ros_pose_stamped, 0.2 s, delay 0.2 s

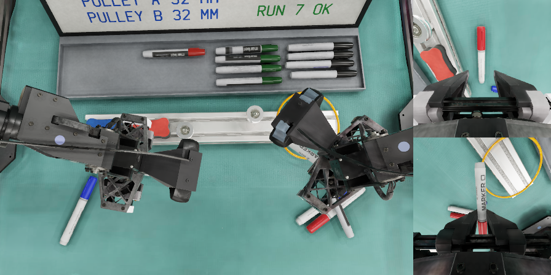R -68 -199 105, 6 -5 -100, 78 -62 8, 12. L -63 132 67, 0 0 -100, -98 18 0, 45. Camera -130 1 681, 20 0 -98, 0 -100 -1
right_pose: {position: {x: -0.0678, y: -0.1990, z: 0.1053}, orientation: {x: 0.900, y: 0.434, z: 0.019, w: 0.035}}
right_gripper: {position: 0.0119}
left_pose: {position: {x: -0.0625, y: 0.1319, z: 0.0666}, orientation: {x: -0.642, y: 0.767, z: 0.001, w: 0.003}}
left_gripper: {position: 0.0449}

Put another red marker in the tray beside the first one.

right_pose: {position: {x: -0.0304, y: -0.1542, z: 0.1060}, orientation: {x: 0.878, y: 0.477, z: 0.030, w: 0.036}}
right_gripper: {position: 0.0000}
left_pose: {position: {x: -0.0627, y: 0.1320, z: 0.0666}, orientation: {x: -0.642, y: 0.767, z: 0.001, w: 0.003}}
left_gripper: {position: 0.0456}
